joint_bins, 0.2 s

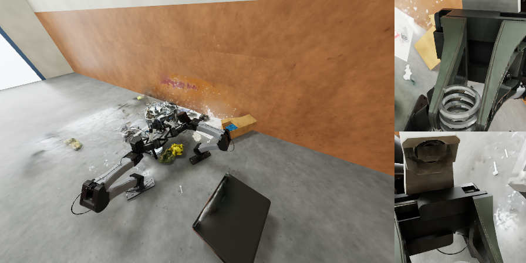R joints 32 41 47 -35 -49 24, 118 -36 292, 8 95 -32, 66 -29 -70, 23. L joints -49 44 27 13 41 -45, 102 -24 277, 0 -100 -5, -68 -4 73, 64. Camera -491 77 903, 61 -38 -69, -52 -85 0

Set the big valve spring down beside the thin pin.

127 128 128 127 127 127 0 128 129 128 127 128 127 181
